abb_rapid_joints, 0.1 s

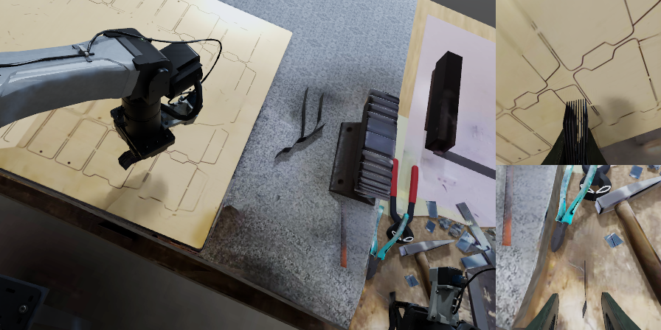R joints -54 61 26 -38 -28 -54, 178 -419 47, 54 7 -84, 8 -100 -3, 45. L joints -29 110 84 -66 0 8, 308 140 76, -2 1 -100, -60 -80 0, 18. Camera 1 -7 726, 47 -6 -88, 25 -95 20
T_ROB_R: MoveAbsJ [-53.7,61.1,25.8,-37.5,-28.3,-53.8], vmax, fine, tool0;
T_ROB_R: g_MoveTo 44.7;
T_ROB_L: MoveAbsJ [-28.8,109.9,84.2,-65.5,0.1,7.8], vmax, fine, tool0;
T_ROB_L: g_MoveTo 17.6;

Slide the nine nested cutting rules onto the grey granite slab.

T_ROB_R: MoveAbsJ [-53.9,59.0,32.1,-44.4,-29.0,-53.7], vmax, fine, tool0;
T_ROB_R: g_MoveTo 45.0;
T_ROB_L: MoveAbsJ [-33.8,111.9,86.8,-65.6,0.0,1.2], vmax, fine, tool0;
T_ROB_L: g_MoveTo 13.2;
